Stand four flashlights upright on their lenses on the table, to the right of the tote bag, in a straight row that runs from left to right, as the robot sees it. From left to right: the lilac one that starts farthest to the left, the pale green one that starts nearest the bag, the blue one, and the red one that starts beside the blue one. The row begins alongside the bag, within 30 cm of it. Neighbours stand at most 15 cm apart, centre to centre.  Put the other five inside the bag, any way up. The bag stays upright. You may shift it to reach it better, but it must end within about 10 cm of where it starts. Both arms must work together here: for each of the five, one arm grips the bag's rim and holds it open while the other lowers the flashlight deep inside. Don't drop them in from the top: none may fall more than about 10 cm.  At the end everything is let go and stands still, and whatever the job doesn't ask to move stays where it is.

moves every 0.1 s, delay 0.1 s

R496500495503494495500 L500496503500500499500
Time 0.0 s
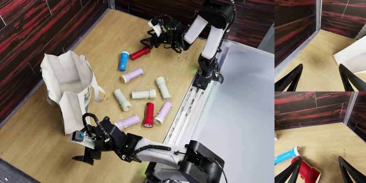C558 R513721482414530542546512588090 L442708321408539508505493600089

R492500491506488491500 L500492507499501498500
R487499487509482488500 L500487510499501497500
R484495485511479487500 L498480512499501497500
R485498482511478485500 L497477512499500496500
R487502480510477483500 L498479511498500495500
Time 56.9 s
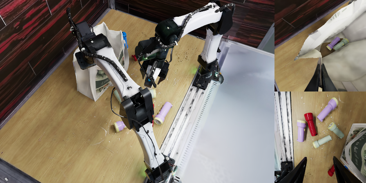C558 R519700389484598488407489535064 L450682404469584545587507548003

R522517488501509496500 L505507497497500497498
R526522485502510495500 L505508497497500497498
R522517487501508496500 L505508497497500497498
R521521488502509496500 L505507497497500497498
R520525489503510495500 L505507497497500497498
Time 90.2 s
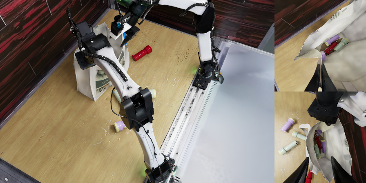C558 R482670418446580473424467555056 L450682404469584545588507547003

R533504494500522494500 L504508496497499497498
R530510497500523495500 L505508496497499497498
R528515498500524495500 L505508496497499497498
R524516499500523496500 L504508496497499497498
R521516498500522498506 L504508496497499497498
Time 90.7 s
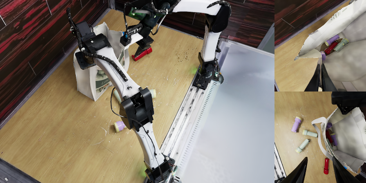C558 R496677410454587482433479571061 L450682404469584545588507547003

R518518498500523499506 L504508496497499497498
R518520499501523499500 L505508496497499497498
R515523498500523499500 L504508496497499497498
R512525498500522500500 L504508496497499497498
R511528498500522499500 L505508496497499497498
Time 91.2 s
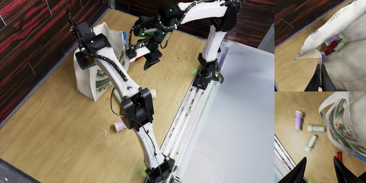C558 R507690404461592490447487584066 L450682404469584545588507547003

R505515502500517502500 L505508496497499497498
R502515501500517501500 L504508496497499497498
R501519500499518500500 L504508496497499497498
R503528497499518497500 L504508496497499497498
R504536495499518495500 L504508496497499497498
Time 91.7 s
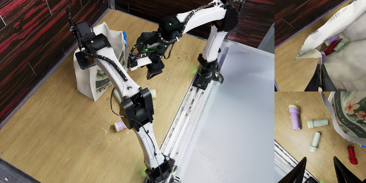C558 R512701401467594494463493593066 L450682404469584545588507547003

R500538496499518494500 L504508496497499497498
R498537497500517494500 L505508496497499496498
R496527498500513496500 L504508496497499497498
R495521499500511498500 L504508496497499497498
R495518501500509499500 L504508496497499497498
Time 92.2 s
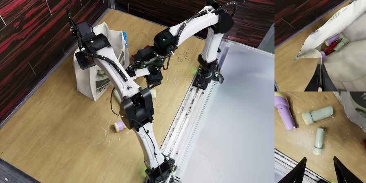C558 R514715397477597497479498598066 L450682404469584545588507547003

R496518502500508499500 L504508496497499497498
R497517502501507499500 L504508496497499497498
R497514503501506500500 L504508496497499497498
R496512503502505500500 L505508496497499497498
R497512504502504500500 L504508496497499497498
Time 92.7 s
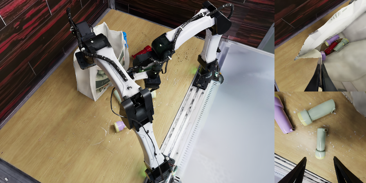C558 R513720396480598496488501599066 L450682404469584545588507547003

R497512504502504500500 L504508496497499497498
R498512504502504500500 L504508496497499497498
R498509504503503500500 L504508496497499497498
R498507505503502500500 L504508496497499497498
R498505505503501501500 L504508496497499497498
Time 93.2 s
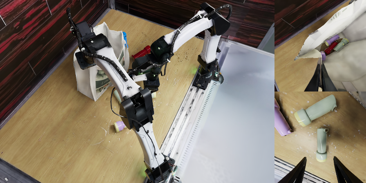C558 R513724395481598496492503600066 L450682404469584545588507547003

R498503506503500501500 L505508496497499497498
R498503506503500501500 L504508496497499497498
R498503507503500501500 L504508496497499497498
R498503507503500501500 L504508496497499497498
R499503507503500501500 L504508496497499497498
R499503507504500501500 L505508496497499497498
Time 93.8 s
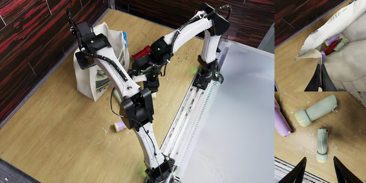C558 R513724395481598496492503600066 L450682404469584545588507547003

R499503507504500501500 L505508496497499497498
R499502507504500501500 L504508496497499497498
R499502507504500501500 L504508496497499497498
R498502507504500501500 L504508496497499497498
R498502508504500501500 L505508496497499497498
R498502508504500501500 L504508496497499497498
R498502508504500501500 L505508496497499497498
R498502508504500501500 L505508496497499497498
R498502508504500501500 L504508496497499497498
R498502507503501501500 L504508496497499497498
R499502506503500500500 L504508496497499497498
R500502504 L504508496497499497498
R500502503 L504508496497499497498
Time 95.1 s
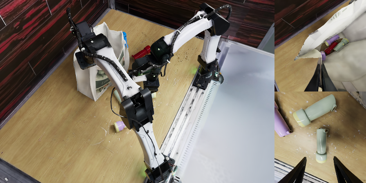C558 R513724395481598497492502600066 L450682404469584545588507547003

R500501503 L504508496497499497498
R500501503 L504508496497499497498
R500501503 L504508496497499497498
R500501503 L504508496497499497498
R497513502509501501500 L505508496497499497498
R495525501515502501500 L504508496497499497498
R492536503515502501500 L504508496497499497498
R491539502510502502500 L504508496497499497498
R490532505505503504500 L504508496497499497498
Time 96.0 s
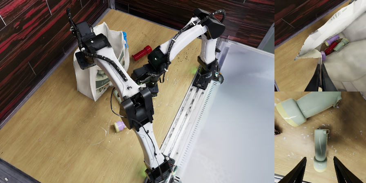C558 R513733395483598509490489599066 L450682404469584545588507547003

R489526504502503505500 L505508496497499497498
R490514502500503505460 L504508496497499497498
R491506501499503504460 L504508496497499497498
R493500501499503503460 L504508496497499497498
R494499501499503503465 L504508496497499497498
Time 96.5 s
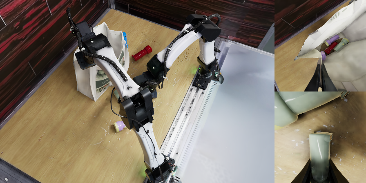C558 R512742396482598513491486599036 L450682404469584545588507547003

R494499501499503503465 L505508496497499497498
R494499501499503503466 L505508496497499497498
R498483501500498504490 L505508496497499497498
R501466502501493506490 L504508496497499497498
R505444505502486510490 L504508496497499497498
R510426509504480513490 L505508496497499497498
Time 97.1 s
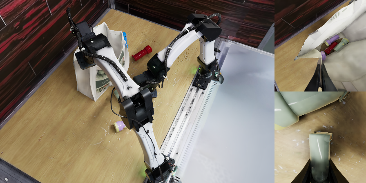C558 R511739397479597512489485598036 L450682404469584545588507547003

R510418516506477514490 L504508496497499497498
R510420519508474512490 L504508496497499497498
R505426525510473509490 L504508496497499497498
R499425526509472508490 L504508496497499497498
R489422530508472508490 L504508496497499497498
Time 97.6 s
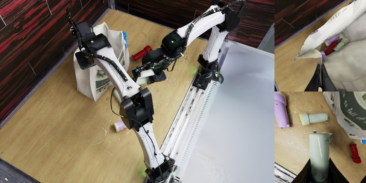C558 R513710402461592508466477591036 L450682404469584545588507547003

R485422531507471507490 L504508496497499497498
R482427528506468506490 L505508496497499497498
R481432526506467505490 L505508496497499497498
R478441522506465505490 L504508496497499497498
R475450518506464504490 L504508496497499497498
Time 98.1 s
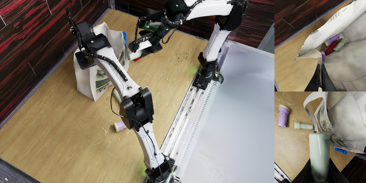C558 R503681417448585503446464576036 L450682404469584545588507547003

R473459514504464505490 L504508496497499497498
R471462511503464507490 L504508496497499497498
R470467506501465509490 L505508496497499497498
R469471502500467511490 L505508496497499497498
R479478496498473509490 L504508496497499497498
